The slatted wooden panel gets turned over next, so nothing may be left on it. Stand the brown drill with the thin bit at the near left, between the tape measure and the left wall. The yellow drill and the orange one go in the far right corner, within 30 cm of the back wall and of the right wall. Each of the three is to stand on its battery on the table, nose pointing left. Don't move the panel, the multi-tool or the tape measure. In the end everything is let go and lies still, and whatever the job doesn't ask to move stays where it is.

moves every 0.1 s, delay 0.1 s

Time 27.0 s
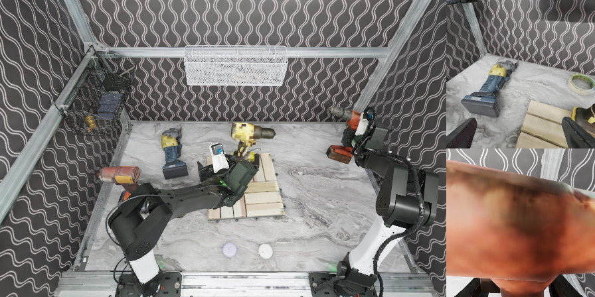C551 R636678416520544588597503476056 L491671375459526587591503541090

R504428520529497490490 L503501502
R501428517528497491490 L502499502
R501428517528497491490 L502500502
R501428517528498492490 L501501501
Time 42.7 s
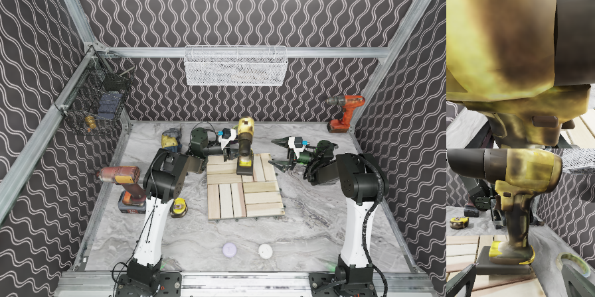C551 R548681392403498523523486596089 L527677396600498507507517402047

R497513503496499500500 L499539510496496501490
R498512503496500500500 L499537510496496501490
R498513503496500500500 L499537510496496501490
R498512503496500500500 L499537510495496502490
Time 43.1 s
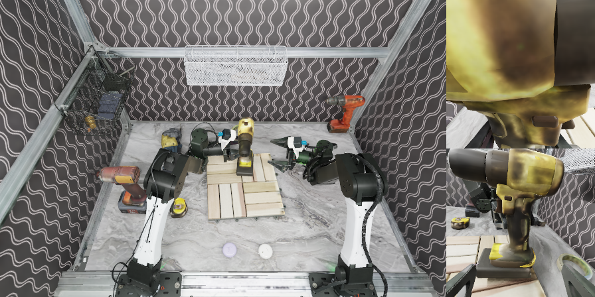C551 R547681392402498522522486597089 L527678396600498507507517402047

R498511503497500500500 L499536510495496502490
R498506502 L498529509496496502490
R499501502 L498519507498497501490
L498517506497497501490
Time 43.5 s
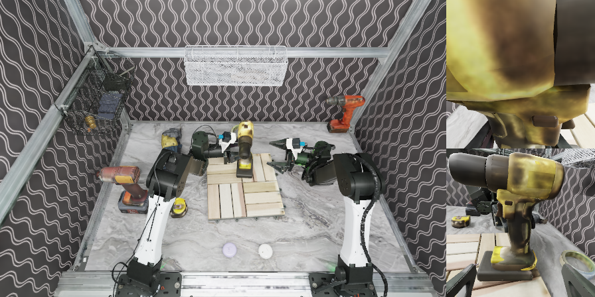C551 R547684392402498521521488597089 L527683397600498507507516402047

L498517505496497501490
L498517504496497501490
L498517504496497502490
L498516504497497502490
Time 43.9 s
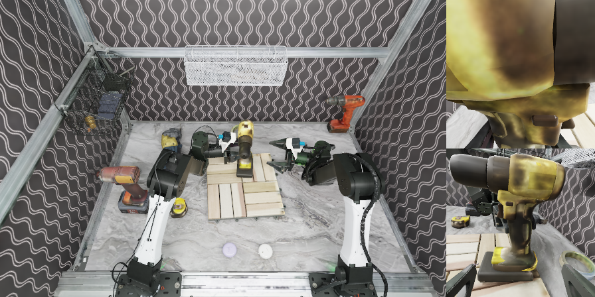C551 R547684392402498521521488597089 L527683397600497507508516402047

L498516503496497502490
L498516504497497502490
L498516503497498502490
L498515503497498502490
L498515503497498502490
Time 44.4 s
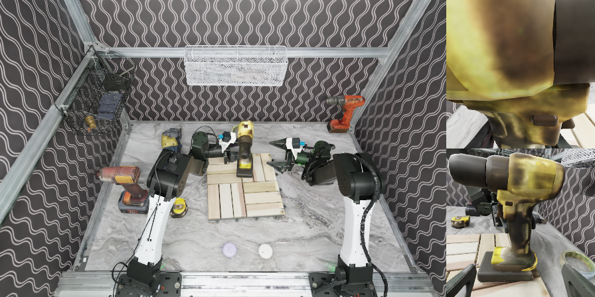C551 R547684393402498522522489597089 L528683397600497507508516402047

L498515503497498502490
L498514503497498502490
L498514503497498502490
L498514503497498502490
L498514503497498502490
L498514503497498502490
L498514503496498502490
L498514503496498502490
L497514503496498502490
L497514503496498502490
L496508503496498502540
L496503502496498502540
L495504501494499502538
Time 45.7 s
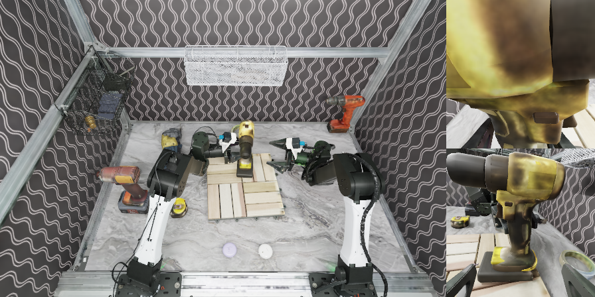C551 R547684393402498522522489597089 L526683401599496516516523404083

L500506487489507502507
L501506485487509502500
L501506484486509501500
L489507483486509502500
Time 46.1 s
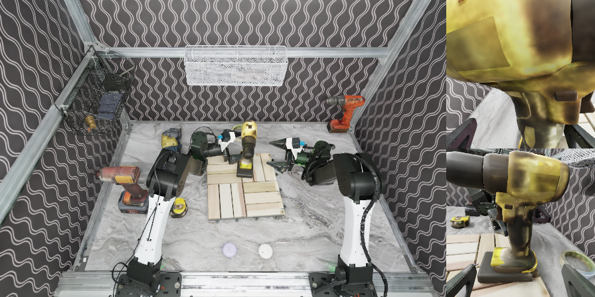C551 R547684393402498522522489597089 L526683402598496517518526405090

L478508481485509502500
L465503478481506503500
L456495474476503504500
L469485469478506503500
L481472461478506502500
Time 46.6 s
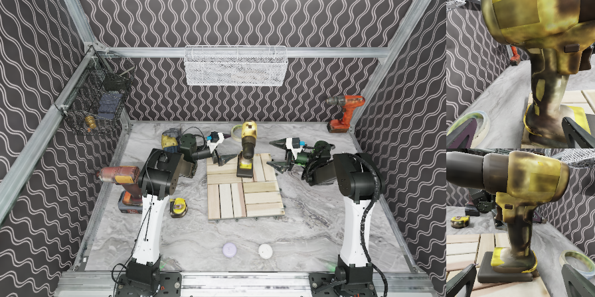C551 R547684393402498522522489597089 L511686405596501529528519406090

L485473457476505502500
L491486456475507501500
L490489458477504500500
L490494460478503500500
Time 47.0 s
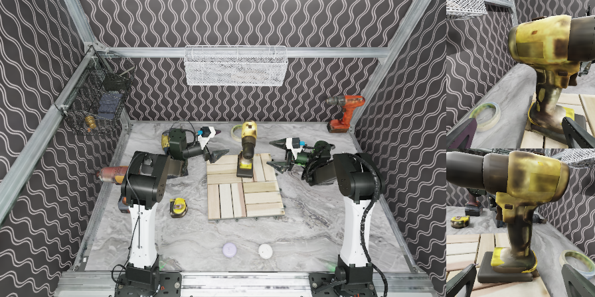C551 R547684393402498522522489597089 L503676402592506538537515408090

L492496458478502499500
L498492461482505498500
L501492463483506496500
L504496463483507496500
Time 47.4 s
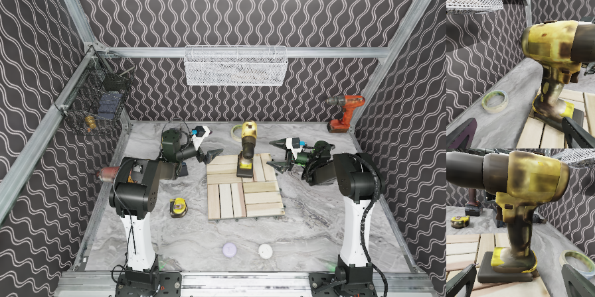C551 R547684393402498522522489597089 L496674400585512551549513414090

L505498463483508495500
L507496463484509495500
L507495464485509494500
L508496463485510494500
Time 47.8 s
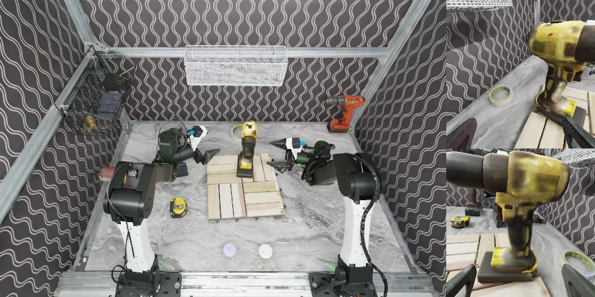C551 R547684393402498522522489597089 L493673398581514556555512417090

L508496463485510493500
L511497464486511493500
L514498465486513493500
L517499466486514492500
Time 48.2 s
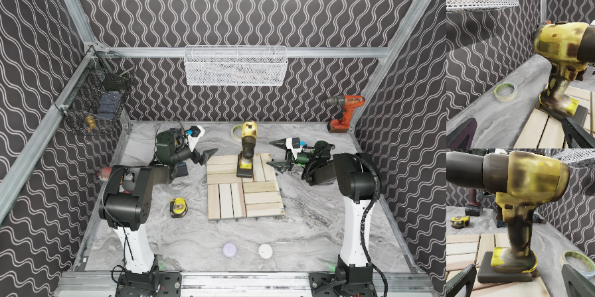C551 R547684393402498522522489597089 L491672398579515560559512420090

L518500466486515492500
L518499466486515492500
L518499466486515492500
L518498468488515492500
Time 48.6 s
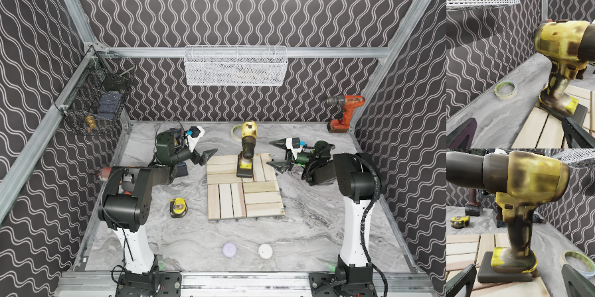C551 R547684393402498522522489597089 L490672397578517560559511420090

L517498473490515492500
L514500479491513493500
L512500483493511494500
L510499486496509496500
